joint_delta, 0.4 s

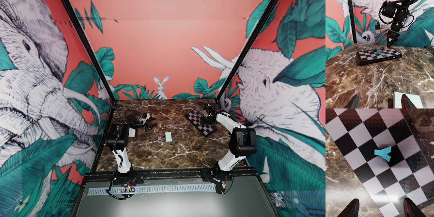R joints 1 97 70 -44 0 0, 373 -296 97, 30 1 -95, 3 -100 0, 54. L joints -3 111 42 66 77 2, 358 119 161, 17 -98 -1, -98 -17 2, 54. Camera -116 87 906, 63 -3 -77, -4 -100 1

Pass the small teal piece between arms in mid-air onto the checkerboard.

R499482503487502505501 L500500500500500500501
